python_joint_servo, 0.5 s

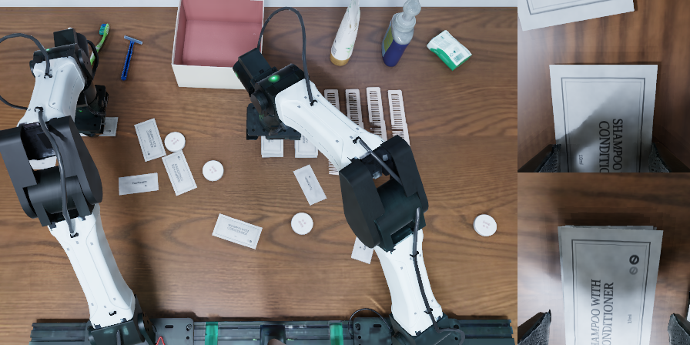R joints 33 133 109 -58 5 32, 416 -3 38, 16 -1 -99, -1 -100 1, 61. L joints 13 136 108 -60 -9 -75, 443 391 14, -1 17 -98, 100 -1 -1, 46. Camera 30 35 891, 32 -1 -95, 0 -100 1
right.servo_j([0.581, 2.322, 1.908, -1.016, 0.092, 0.567])
right.gripper.move(0.061)
left.servo_j([0.231, 2.373, 1.888, -1.051, -0.165, -1.310])
left.gripper.move(0.046)

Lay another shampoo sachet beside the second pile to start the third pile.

right.servo_j([0.609, 2.197, 1.899, -1.084, 0.072, 0.440])
right.gripper.move(0.062)
left.servo_j([0.215, 2.267, 1.948, -1.166, -0.163, -1.191])
left.gripper.move(0.041)
